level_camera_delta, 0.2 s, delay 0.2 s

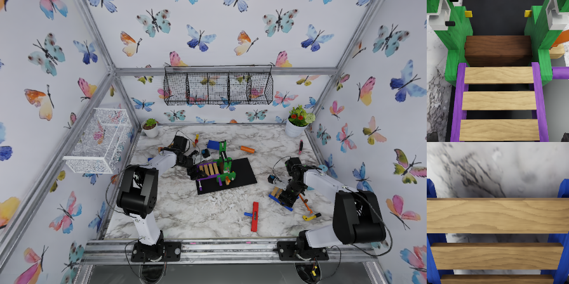R 355 852 341, -1 100 0, 63 0 78, 83. L -49 792 472, 70 71 14, 21 -2 -98, 94. Camera 881, 0 78 63, 100 0 0

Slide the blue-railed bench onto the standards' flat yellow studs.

R500470497499500500459 L500500500500500500501
